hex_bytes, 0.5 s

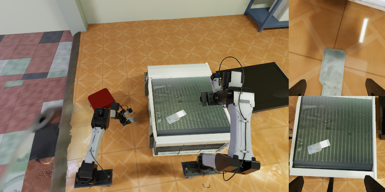R 323 666 433, -5 86 51, 99 0 11, 92. L -172 1248 609, 56 80 21, 39 -3 -92, 91. Camera 1319, -2 83 56, 100 2 0

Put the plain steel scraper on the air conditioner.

8008008008008008000007E380081C80B809802011
